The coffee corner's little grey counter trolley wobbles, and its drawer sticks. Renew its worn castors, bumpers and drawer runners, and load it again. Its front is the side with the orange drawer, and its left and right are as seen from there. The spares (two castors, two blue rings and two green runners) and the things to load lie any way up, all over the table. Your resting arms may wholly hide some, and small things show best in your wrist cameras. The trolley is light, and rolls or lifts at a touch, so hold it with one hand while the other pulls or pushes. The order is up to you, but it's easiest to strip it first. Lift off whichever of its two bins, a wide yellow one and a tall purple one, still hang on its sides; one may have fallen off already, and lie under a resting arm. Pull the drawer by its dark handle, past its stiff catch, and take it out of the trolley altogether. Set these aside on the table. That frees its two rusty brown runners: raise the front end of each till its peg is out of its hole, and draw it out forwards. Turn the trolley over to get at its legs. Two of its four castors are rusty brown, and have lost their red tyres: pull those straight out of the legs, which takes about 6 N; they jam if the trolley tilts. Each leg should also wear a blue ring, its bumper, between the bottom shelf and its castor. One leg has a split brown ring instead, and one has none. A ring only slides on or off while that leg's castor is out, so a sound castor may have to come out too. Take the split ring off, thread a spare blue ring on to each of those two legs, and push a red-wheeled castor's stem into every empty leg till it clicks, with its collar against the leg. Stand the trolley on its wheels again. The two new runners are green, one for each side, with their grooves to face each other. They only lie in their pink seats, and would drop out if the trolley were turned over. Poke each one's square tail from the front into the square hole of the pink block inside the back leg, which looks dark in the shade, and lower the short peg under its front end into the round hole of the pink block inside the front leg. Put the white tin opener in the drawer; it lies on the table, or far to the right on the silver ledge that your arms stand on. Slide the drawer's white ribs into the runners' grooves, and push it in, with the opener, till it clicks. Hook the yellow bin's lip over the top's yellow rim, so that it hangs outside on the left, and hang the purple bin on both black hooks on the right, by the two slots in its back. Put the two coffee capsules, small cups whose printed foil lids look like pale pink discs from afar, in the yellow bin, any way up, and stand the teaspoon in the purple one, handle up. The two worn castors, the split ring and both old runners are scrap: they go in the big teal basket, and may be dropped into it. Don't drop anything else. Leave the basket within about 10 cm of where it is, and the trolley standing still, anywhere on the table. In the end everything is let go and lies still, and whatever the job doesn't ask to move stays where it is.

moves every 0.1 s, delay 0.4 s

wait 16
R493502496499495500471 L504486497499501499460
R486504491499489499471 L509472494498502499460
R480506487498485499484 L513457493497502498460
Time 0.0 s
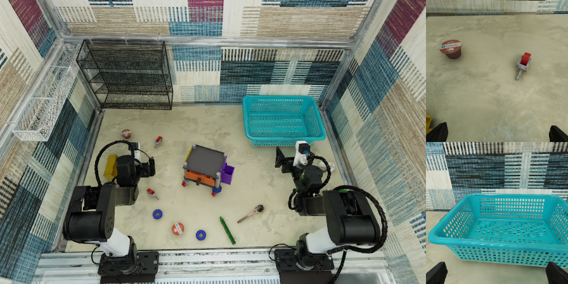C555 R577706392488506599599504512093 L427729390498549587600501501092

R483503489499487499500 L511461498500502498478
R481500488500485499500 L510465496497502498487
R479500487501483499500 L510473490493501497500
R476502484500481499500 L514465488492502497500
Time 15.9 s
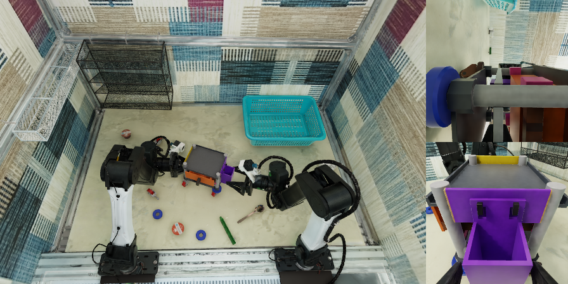C555 R517722368407519531533505594064 L484727380600502497502400503006

R498497500
R498497500
R498498500
hold
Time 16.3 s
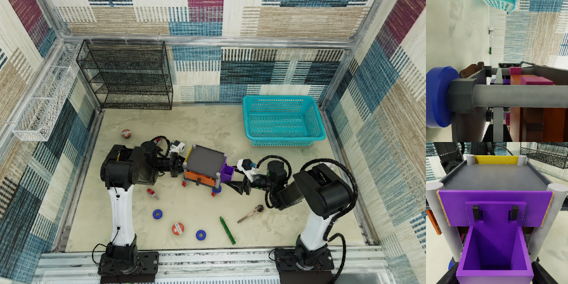C555 R516722369407519532533505594064 L484727380600502497502400503006

hold
hold
R500499500500500500492
R500500500500500500492
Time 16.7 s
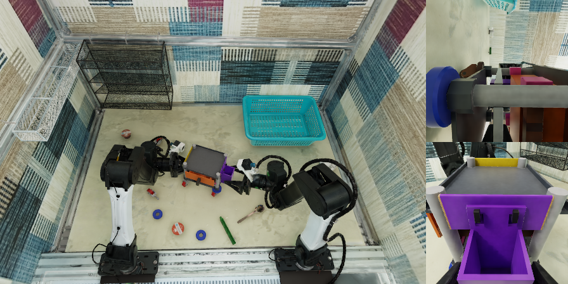C555 R516721369407518532533505594064 L484727380600502497502400503006

R500500500500500500484
R500500500500500500484
R500500500500500500484
R500500500500500500484
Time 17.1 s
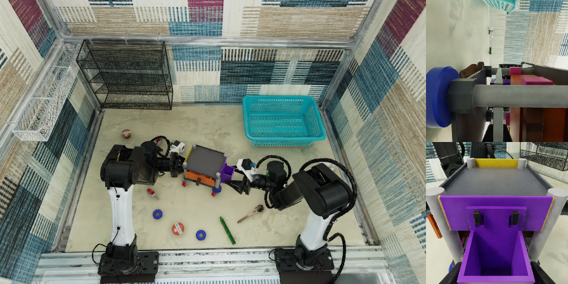C555 R516721369407518532533505594057 L484727380600502497502400503006

R500500500500500500484
R500500500500500500492
R500500500500500500492
R500500500500500500492
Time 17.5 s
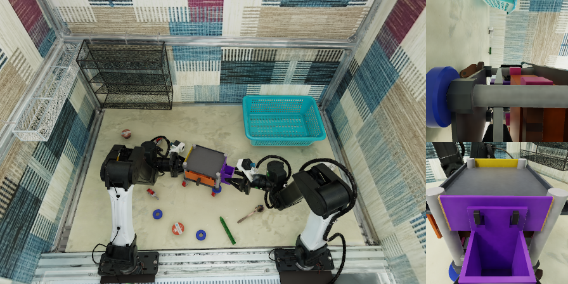C555 R516721369407518532533505594041 L484727380600502497502400503006

hold
hold
hold
R500498500
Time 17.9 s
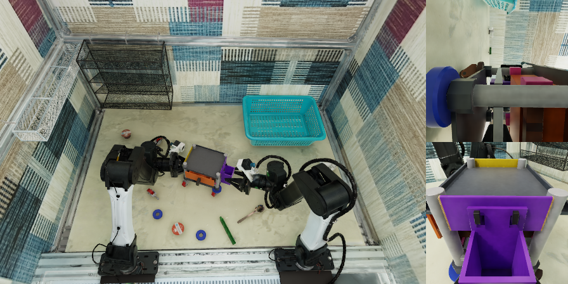C555 R516721369407518532533505594041 L484727380600502497502400503006

R500495500
R500494500
R500492500
R500492500
R500492500
R500493500
R500494500
R500493500
R500493500
R500494500
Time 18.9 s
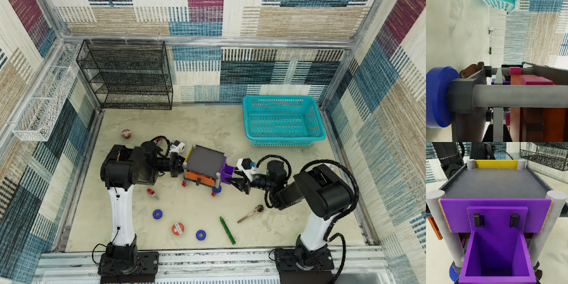C555 R516721369407518532533505594041 L484727380600502497502400503006

R500497500
hold
hold
hold
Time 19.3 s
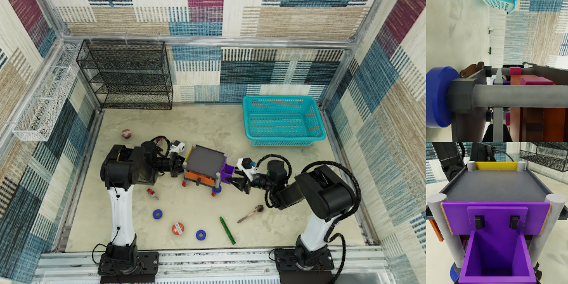C555 R516719369407518532533505594041 L484727380600502497502400503006

R503500500
R506500500
R507500500500501500490
R508500497
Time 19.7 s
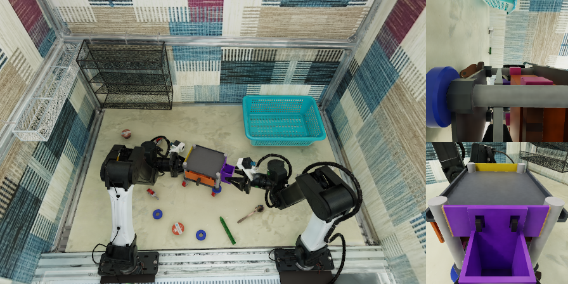C555 R516719369407518532533505594041 L484727380600502497502400503006

R510500496
R512500495
R513500495
R511500496
R508500497
R506501496
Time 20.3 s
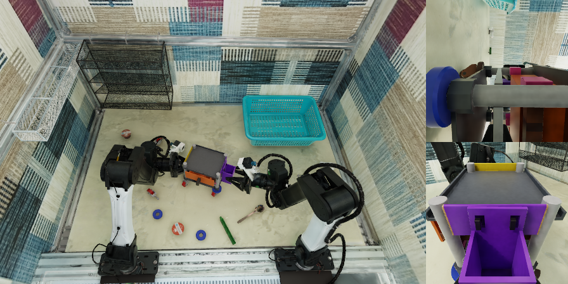C555 R517719368407519532534506594041 L484727380600502498502400503006

R504503494
R504503494
R504503494
R503502495
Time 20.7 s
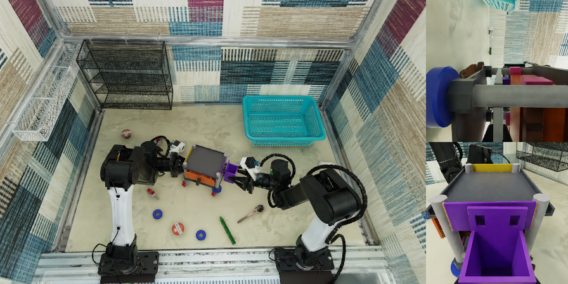C555 R519719369408518534535506593041 L484727380600502498502400503006

R502500497
hold
hold
hold
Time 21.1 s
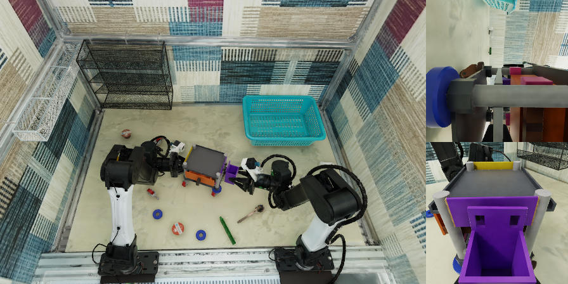C555 R520719368407519533535506594041 L484727380600502498502400503006

hold
hold
hold
R518489505500507499490
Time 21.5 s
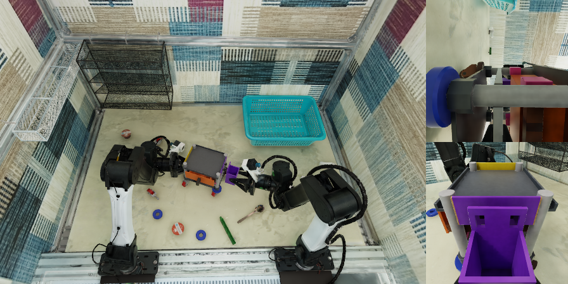C555 R520719367407518532534505594041 L484727380600502498502400503006

R535476510500514499490
R542472519500520498490
R537479525498523497490
R522501519493517496490
R509516528491517495490
R499519539493519496490
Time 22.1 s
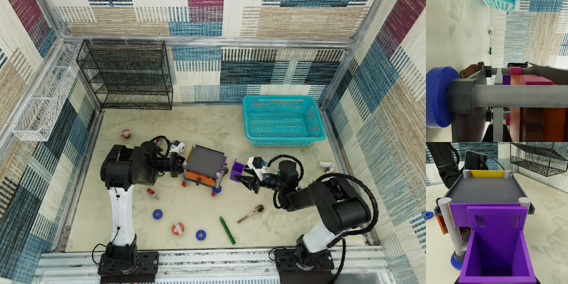C555 R528709370411514543543499590041 L484727380600502498502400503006

R496515544495519496490
R491514547498518497490
R490509549501518499490
R487510551502517500490
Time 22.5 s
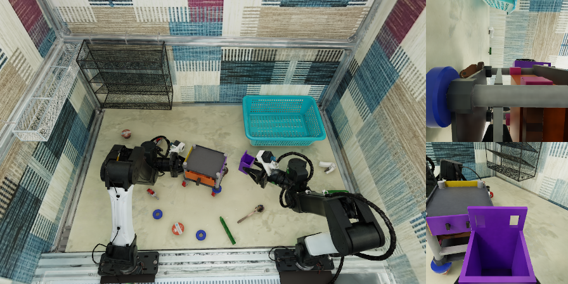C555 R533710376419518556557499582041 L484727380600502498502400503006

R487510551502516501490
R487508551503516501490
R487507550503516502490
R486508549503515503490
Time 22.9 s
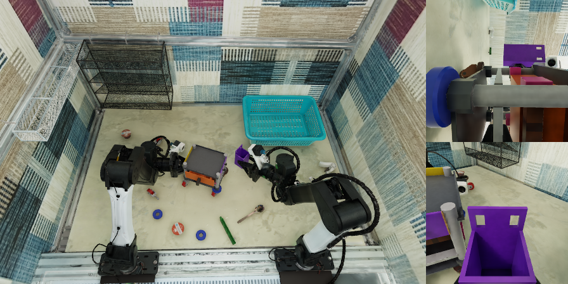C555 R529717387428525565567500574041 L484727380600502498502400503006

R486510548502514503490
R488509544502513503490
R490507537501512503490
R492506531501510504490
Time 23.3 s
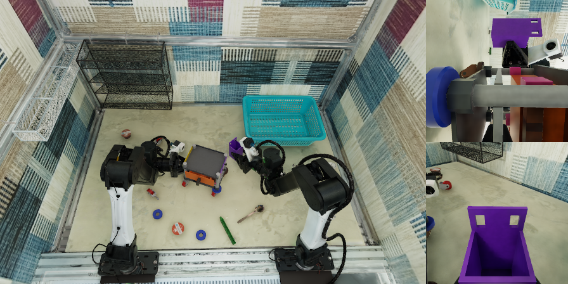C555 R524723401436525573575498566041 L484727380600502498502400503006

R492506528501509504490
R492508528500509503490
R492512522500507503490
R493513515501506503490
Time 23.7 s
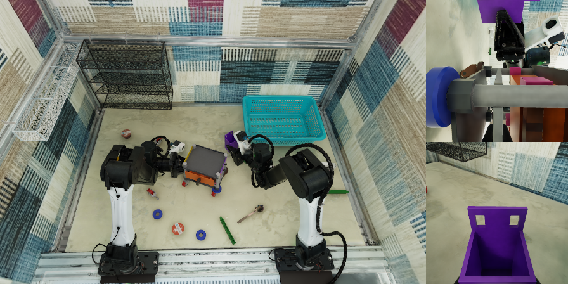C555 R521727411443525578580498559041 L484727380600502498502400503006

R495515510500504502490
R496512508501504502490
R495506508502503503490
R495503508503503503490
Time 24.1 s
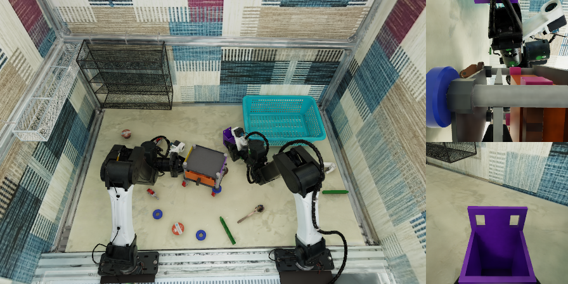C555 R520730417447524581583499555041 L484727380600502498502400503006

R495504507502503503490
R496506507502503503490
R496506506502503503490
R496505505501502502490
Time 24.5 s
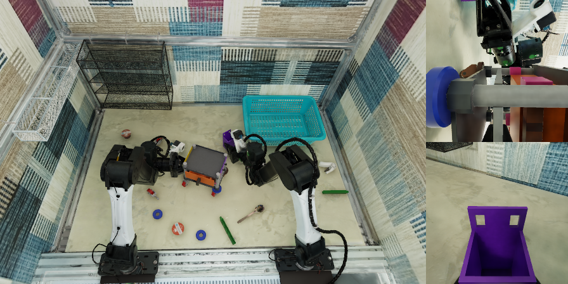C555 R520735418448526581584499554041 L484727380600502498502400503006

R496505505
R496505504
R496505504
R496505504
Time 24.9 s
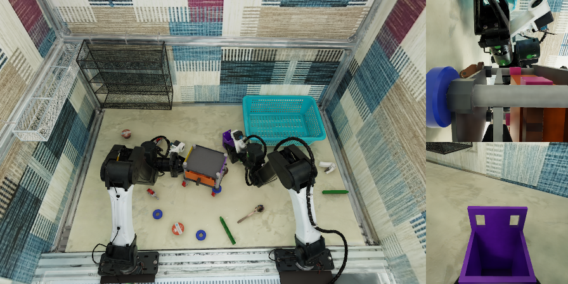C555 R520735418447523582584499554041 L484727380600502498502400503006

R497505503
R498505501
R500505500
R500505500
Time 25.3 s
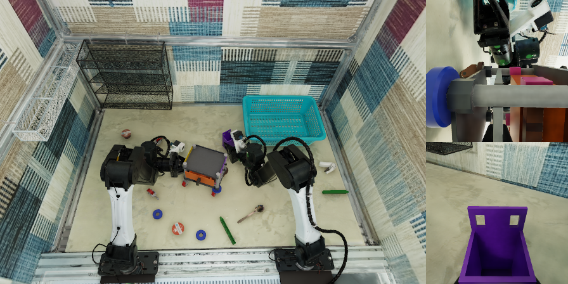C555 R519735419447522582584499554041 L484727380600502498502400503006

R500505499
R500505499
R500505499
R500504499
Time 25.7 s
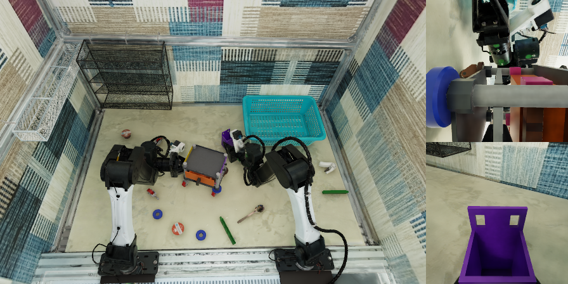C555 R518735420448521583585500553041 L484727380600502498502400503006

R500504499
R500504499
R500504499
R501504499
R500504499499500499514
R500504499499500499513
R501503499499500500510
R500494501
R500488502504500502500
R500488502504500502500
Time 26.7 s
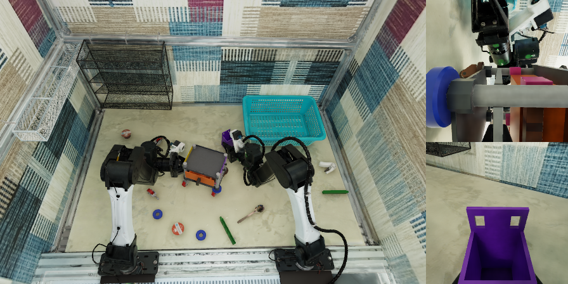C555 R518738419449524582585500553053 L484727380600502498502400503006

R507486494504501502500
R514484485503501502500
R520479474503500502492 L500494500
R523468471505499503492 L500488500
R521458471507497505484 L507489500500498500496
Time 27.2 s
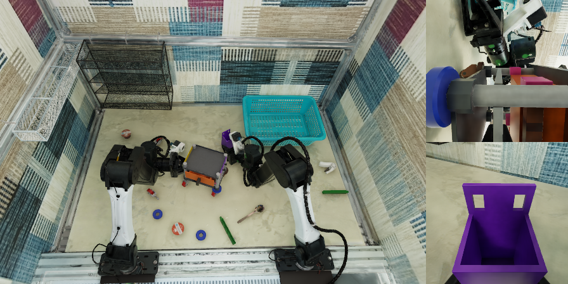C555 R519739419449526582585501553053 L484727380600502498502400503006

R520453472508495506484 L514489501500496500496
R519453471507494506489 L521489502500495499496
R511463480506494505500 L519489501500496499496
R510466478505494505500 L520489501500497499496
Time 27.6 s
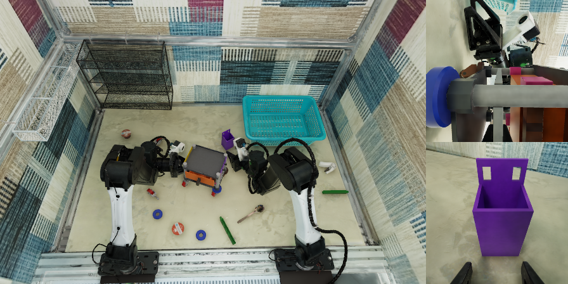C555 R525738408449528581585501553041 L484727380600503499503400503006

R511469474504494504500 L519490502500496499496
R516468465502493504500 L522490503500495498496
R512471475503494504500 L517490502500496498496
R510474474501494503500 L510492502
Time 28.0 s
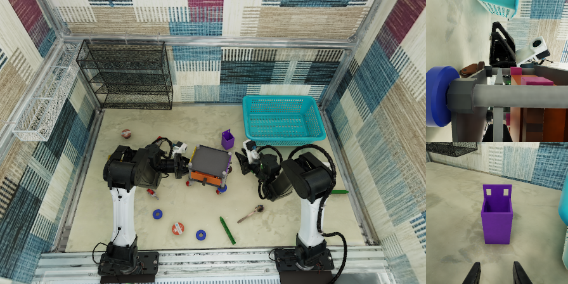C555 R530728401445523581583502556031 L489726380600504504504400503006

R510481469498494502500 L504494502
R513481461497495502500 L501497503
R510484471498496502500 L501496502
R507487471495496501500 L501498502
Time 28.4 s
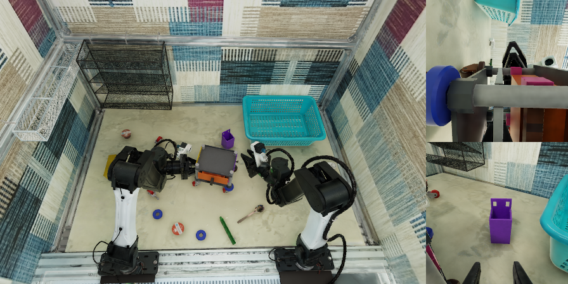C555 R535719393442517579581503559031 L495726380599504509504400504006

R507492467492497500500 L501500502
R509489459491497500500 L502502502
R506495468492498500500 L502502502
R502503468487500498500 L501502502
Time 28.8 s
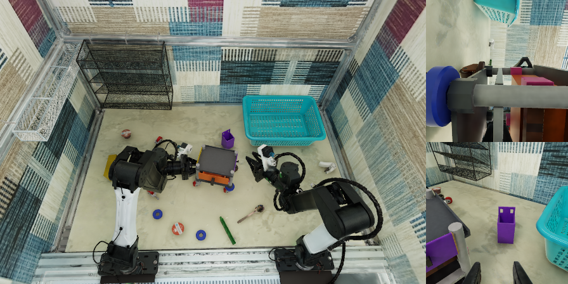C555 R538710384439515578579504561031 L495726380600504509503400504006

R499511464482503496500 L501502502
R499506457480505496500 L501502502
R498502458479510495500 L502502502
R496507463475516492500 L502502502
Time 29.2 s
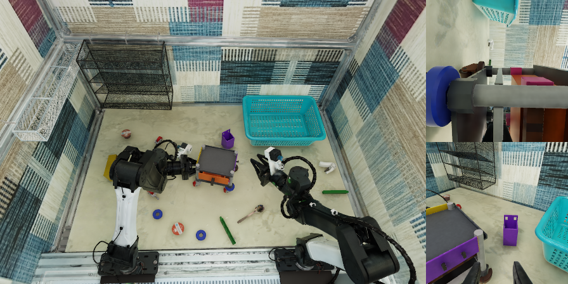C555 R540701375438513578579505562031 L495726380600503509503400503006

R499512475477516491500 L501502501
R502515482478521490500
R504519488478526489500
R492516488479526489500
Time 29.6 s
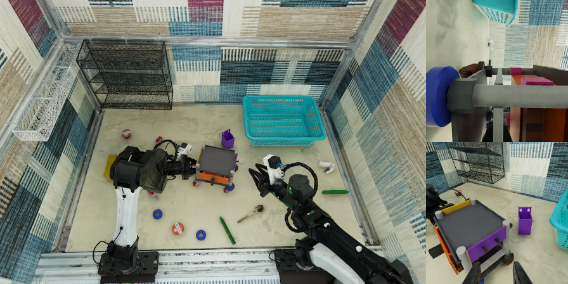C555 R534695359438522575578512561031 L495726380600502509502400503006

R490511493481529490500
R491511501483531491500
R491512502484531491500
R489511503486530492500
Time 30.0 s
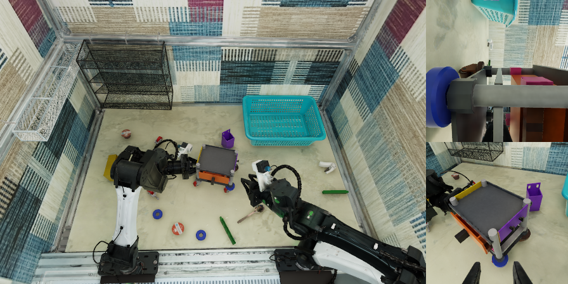C555 R527697351449544574586516549031 L495726380600502509502400503006

R487512503486529492500
R486515503486528492500
R489516503486526491500
R498512500490520492500
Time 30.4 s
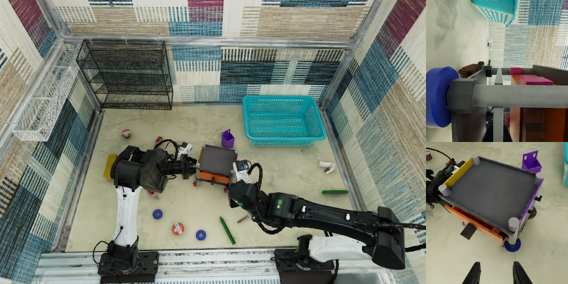C555 R516702351473562573596513525031 L495726380600502509502400503006

R503510500491517492500
R505509499492514492500
R501508500492512492500
R503509499492510492500
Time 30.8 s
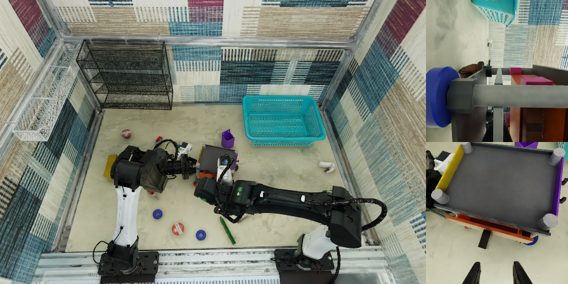C555 R505706353492573568599511500031 L495726380600502509502400503006

R507509498493509491500
R508507498493507492500
R508507498494507492500
R508507498493506492500
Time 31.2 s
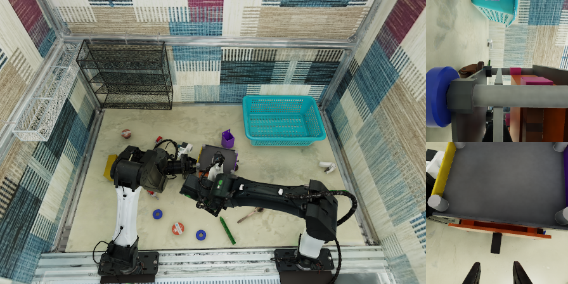C555 R501708354501577564599509488031 L495726380600502509502400503006

R508507498493506492500
R509507498494505492500
R512506497495504492500
R514504497496503492500
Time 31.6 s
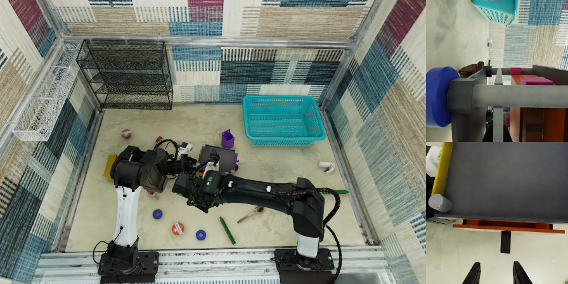C555 R498709354505579561598507482031 L495726380600502509502400503006

R514503498497502493500
R514502498497501493500
R513503499497501493500
R513503498497501493500
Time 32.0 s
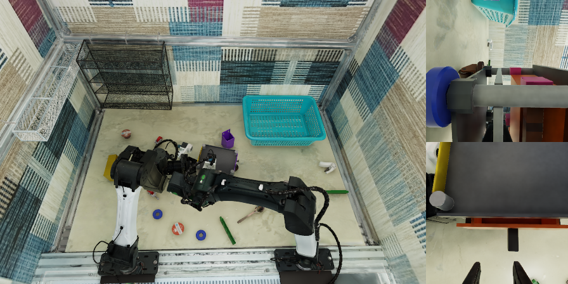C555 R497710354508581558598506479031 L495726380600502509502400503006

R512502499498501494500
R510502499498501495500
R507501499499500497500
R503500500
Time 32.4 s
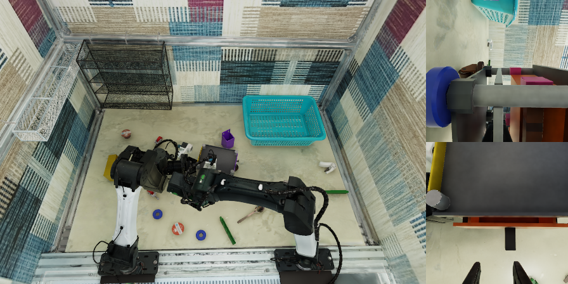C555 R498710353510581558598504478031 L495726380600502509502400503006

hold
hold
hold
hold
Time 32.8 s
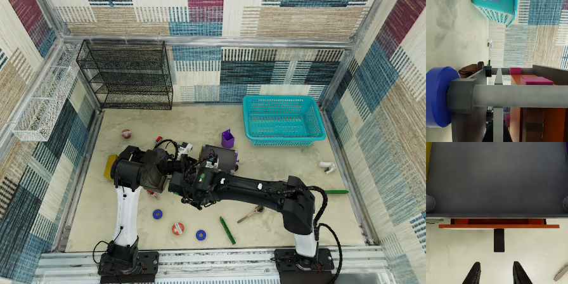C555 R500711353514582556597499477031 L495726380600502509502400503006

R502504506499500500500
R503508510
R503510512498500501500
R502512511
R501512506498498501500
R500512504499497500500
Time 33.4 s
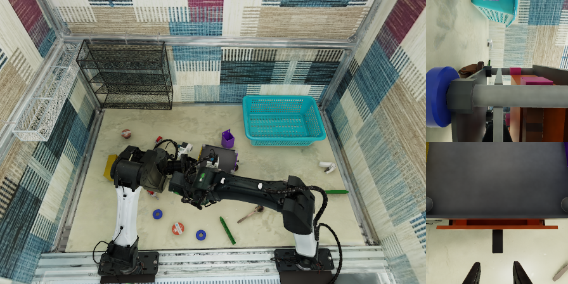C555 R501711355514582556597499476031 L495726380600502509502400503006

R499511504
R499510505
R500510505
R500510504
